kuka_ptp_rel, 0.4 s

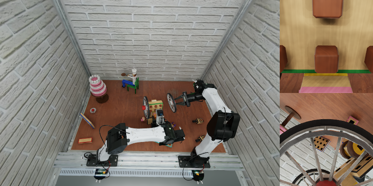R joints -4 102 91 -77 -56 49, 345 -191 209, 7 82 -57, -78 -31 -55, 28. L joints -79 116 98 -74 -69 -90, 227 -42 199, 91 19 -37, 19 -98 -4, 31. Camera -115 67 889, 62 0 -79, 1 -100 1

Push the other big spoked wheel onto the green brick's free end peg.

R: PTP_REL {A1 1.12, A2 -4.00, A3 -4.90, A4 -0.16, A5 -3.12, A6 6.75}
R: GRIP(0.0)
L: GRIP(0.0)
